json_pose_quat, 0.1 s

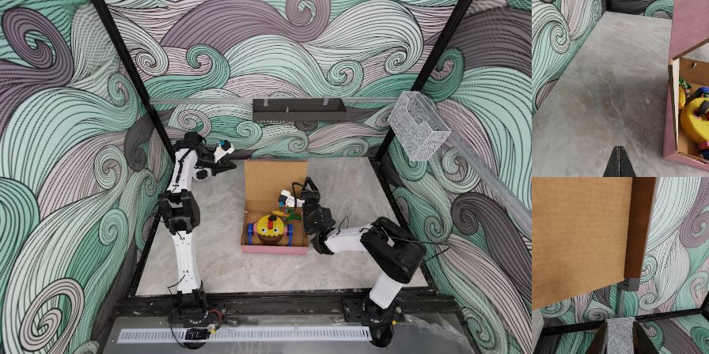R 392 -98 249, 98 -3 20, -19 8 98, 20. L 504 202 218, 20 -84 -50, -97 -25 2, 0. Camera -128 62 890, 65 0 -76, -1 -100 -1
{"right": {"position": [0.392, -0.098, 0.249], "rotation": [0.575, 0.439, 0.457, 0.517], "gripper": 0.020}, "left": {"position": [0.504, 0.202, 0.218], "rotation": [0.314, 0.688, -0.528, 0.386], "gripper": 0.000}}

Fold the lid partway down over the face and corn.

{"right": {"position": [0.380, -0.131, 0.260], "rotation": [0.568, 0.437, 0.441, 0.541]}, "left": {"position": [0.503, 0.203, 0.213], "rotation": [0.317, 0.693, -0.522, 0.383]}}
